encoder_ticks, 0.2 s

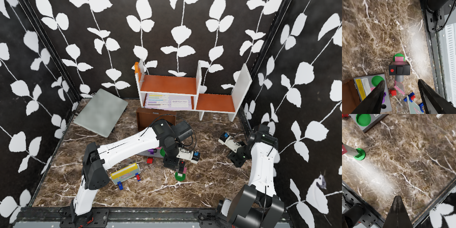R joints -27 72 62 -72 -24 -71, 228 -343 153, 29 30 -91, 71 -70 0, 0. L joints -61 121 117 -75 12 43, 195 -105 156, -9 -28 -96, -97 25 1, 68. Camera -131 -64 882, 65 -1 -76, 0 -100 2
1740,2871,2748,1232,1780,1242,0,1359,3422,3385,1195,2180,2537,68

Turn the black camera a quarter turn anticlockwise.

1740,2871,2748,1232,1780,1242,0,1358,3426,3363,1224,2187,2538,68
